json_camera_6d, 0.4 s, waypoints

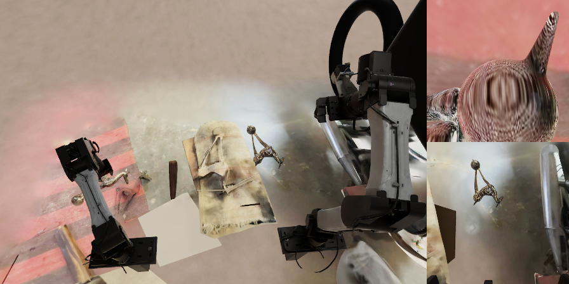R 351 -85 755, -3 7 100, 100 -7 3, 95. L -528 176 1272, 8 61 79, 81 -50 30, 49. Camera 1196, 0 -56 -83
{"right": {"position": [0.351, -0.085, 0.755], "rotation": [-0.073, -0.995, 0.070, 0.997, -0.071, 0.030], "gripper": 0.095}, "left": {"position": [-0.528, 0.176, 1.272], "rotation": [-0.578, -0.614, 0.537, 0.812, -0.499, 0.303], "gripper": 0.049}}

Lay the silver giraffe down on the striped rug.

{"right": {"position": [0.351, -0.085, 0.755], "rotation": [-0.073, -0.995, 0.070, 0.997, -0.071, 0.031], "gripper": 0.095}, "left": {"position": [-0.527, 0.197, 1.275], "rotation": [-0.574, -0.589, 0.569, 0.814, -0.485, 0.319], "gripper": 0.007}}
